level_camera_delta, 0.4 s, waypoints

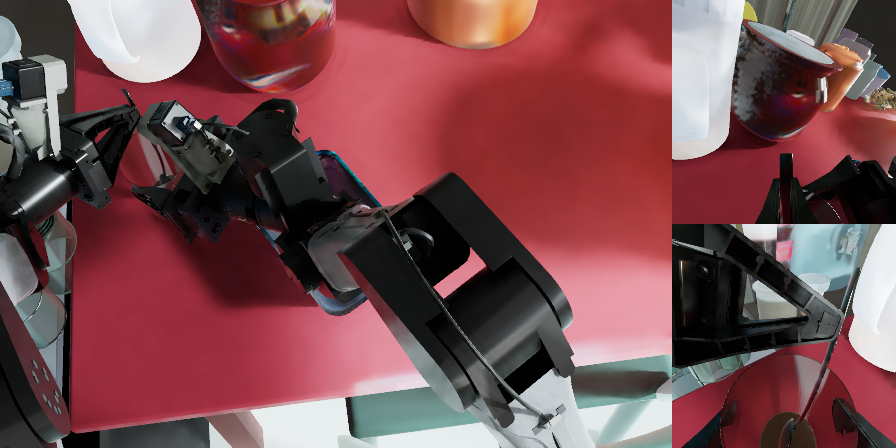R -244 792 449, -87 26 42, 44 1 90, 66. L -266 739 477, 62 19 76, 77 -33 -54, 8. Camera 866, -7 90 43, 100 8 0

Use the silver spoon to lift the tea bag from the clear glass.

R500500500500500500466 L500501500500500500492
